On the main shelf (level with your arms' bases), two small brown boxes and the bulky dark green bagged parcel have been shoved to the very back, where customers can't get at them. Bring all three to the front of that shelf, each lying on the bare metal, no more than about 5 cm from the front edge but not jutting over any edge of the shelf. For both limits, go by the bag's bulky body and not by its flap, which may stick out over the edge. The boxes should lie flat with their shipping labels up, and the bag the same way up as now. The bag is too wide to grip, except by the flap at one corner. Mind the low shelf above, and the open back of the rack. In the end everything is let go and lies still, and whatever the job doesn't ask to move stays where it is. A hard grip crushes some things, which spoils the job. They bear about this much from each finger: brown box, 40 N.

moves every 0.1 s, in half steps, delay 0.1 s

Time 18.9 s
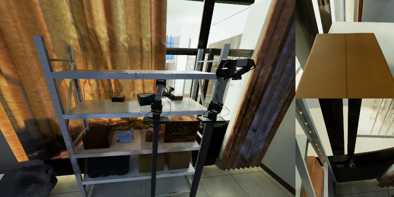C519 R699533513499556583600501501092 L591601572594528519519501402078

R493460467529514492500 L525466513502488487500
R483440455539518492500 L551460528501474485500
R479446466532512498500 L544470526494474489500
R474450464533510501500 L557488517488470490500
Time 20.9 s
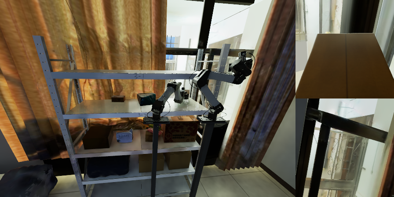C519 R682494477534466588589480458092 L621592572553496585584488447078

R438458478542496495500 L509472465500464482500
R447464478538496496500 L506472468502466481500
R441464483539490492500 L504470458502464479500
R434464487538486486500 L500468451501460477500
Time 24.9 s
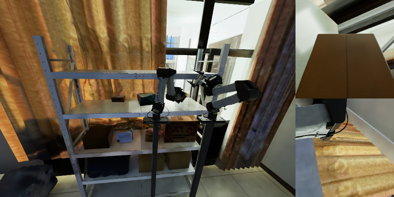C519 R583521465407464500535410475092 L591581515562520576543410489078

R463586508521492475500 L476454482490526473500
R475562505517494484500 L489460484496522478500
R482562510518496486500 L488462482496522480500
R486568519514498487500 L482462481494522479500
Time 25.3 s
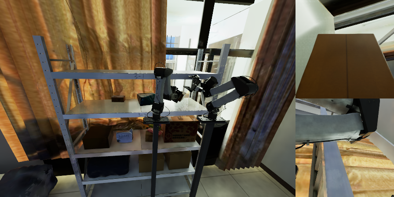C519 R578533467403477493524407471092 L586579514570520568533406493078

R483584528509498482500 L472456481493522477500
R489562518507500486500 L482456483496518480500
R499556525506506491500 L483460479496520480500
R508560537502512491500 L479462478494522481500
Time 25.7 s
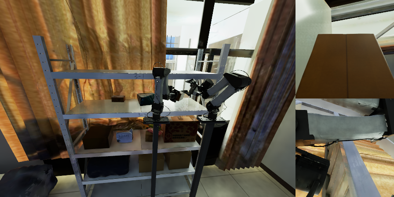C519 R575544471402486491517406470092 L582578512577518562525403497078

R512574551494514489500 L471462479492522479500
R510554539496512493500 L482460481496520482500
R516548540491516494500 L481462475494524481500
R524546548485522495500 L472462471492526479500
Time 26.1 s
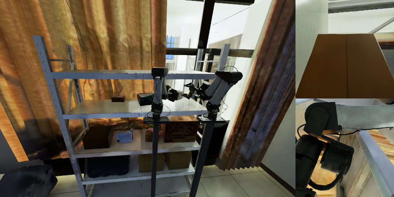C519 R577555478400491498509404475092 L576576511583515554516401503078

R526544548483522495500 L470462472492524479500
R529542553478526494500 L466456464489530476500
R534540558474530495500 L459452459487534474500
R525526544485524497500 L470456465492528479500
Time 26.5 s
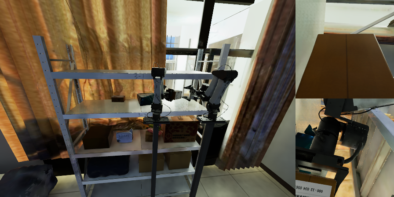C519 R581562486401495509503401487092 L569574509587511548507401511078

R526520550485526499500 L493464467498524488500
R528522556479526498500 L505472473503518493500
R528520558479526498500 L503474483507510496500
R524508556487522498500 L500476492507504496500
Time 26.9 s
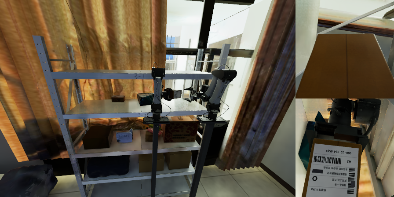C519 R585567492402499521501400502092 L567571506592508538501401517078

R521502553494520499500 L499476496510502498500
R520500547494518499500 L500482498508500498500
R517500542494516499500 L498488498
R516498538496514499500 L498494500
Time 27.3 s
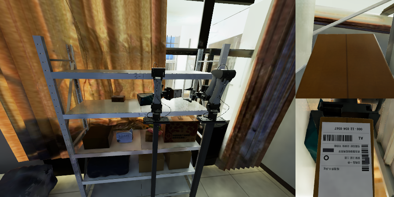C519 R588569498404502529501401510092 L567569505593506537500401514078

R513498534498512498500
R513498532498512498500
R513498532498510498500
R513498532498510498500
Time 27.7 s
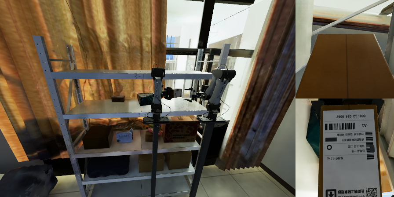C519 R590570501405504532501401514092 L567569505593505537500401513078

R510496527502508498500
R508494521504508497500
R506494517504506497500
R506490517506506499500
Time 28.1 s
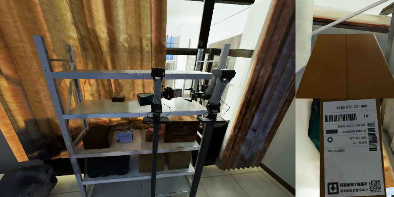C519 R590571503406505533501402517092 L567569505593505537500401513078

R505486515508506498500
R505488515508506498500
R505490513506504499500
R504494507
